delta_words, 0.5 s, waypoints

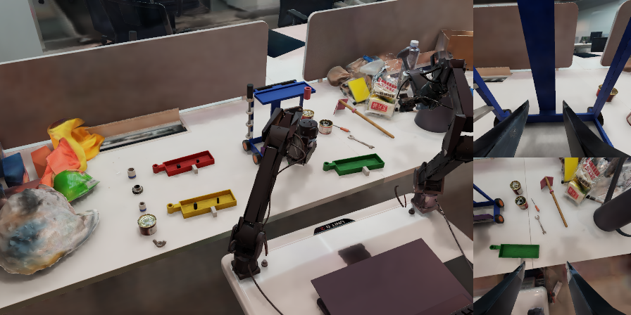R 563 704 1204, -17 82 54, 96 1 29, 61. L 156 825 1303, -41 7 91, 91 2 41, 51. Camera 930, 0 60 80, 100 0 0

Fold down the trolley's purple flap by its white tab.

R right 0 open 1 L right 27 up 8 near 50 tipnear 3 tipright 2 close 7
